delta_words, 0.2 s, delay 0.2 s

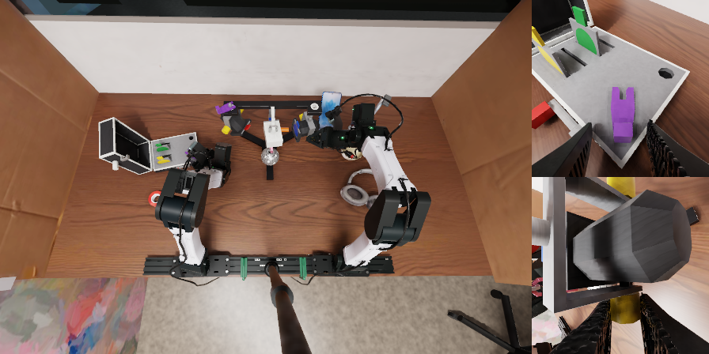R 182 720 400, -72 61 31, 68 70 21, 22. L -266 863 389, -71 47 52, 59 0 81, 44. Camera 902, 2 94 33, 100 -2 0

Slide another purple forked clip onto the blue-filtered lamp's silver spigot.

R right 0 tipaway 0 close 22 L up 1 away 1 tipaway 0 close 44
